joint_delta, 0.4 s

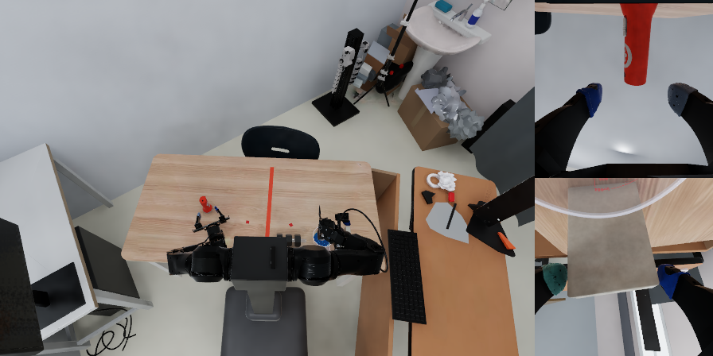R joints 33 68 -73 99 16 32 -76, 190 -350 111, 9 -61 -79, 99 -3 14, 94. L joints -18 -42 76 75 77 -38 63, 301 264 102, 91 39 -16, -39 92 -1, 70. Camera -163 -38 1292, 47 3 -88, 2 -100 -2

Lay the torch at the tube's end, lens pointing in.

R514554521599567510472501 L500500500500500500500501
